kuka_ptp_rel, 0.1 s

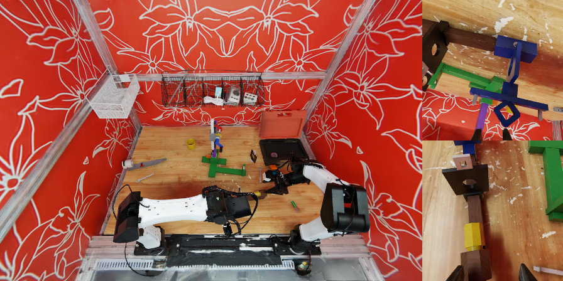R joints -5 87 51 -58 -47 -96, 237 -203 91, 3 73 -68, 100 -3 0, 48. L joints -79 87 71 -64 -36 89, 151 30 158, 60 -3 -80, -21 96 -19, 19. Camera -138 59 881, 65 1 -76, 0 -100 -1

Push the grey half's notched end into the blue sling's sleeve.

R: PTP_REL {A1 -0.13, A2 0.05, A3 0.03, A4 0.20, A5 0.14, A6 0.59}
R: GRIP(47.9)
L: PTP_REL {A1 4.59, A2 0.85, A3 3.63, A4 -3.22, A5 1.71, A6 -1.88}
L: GRIP(20.1)
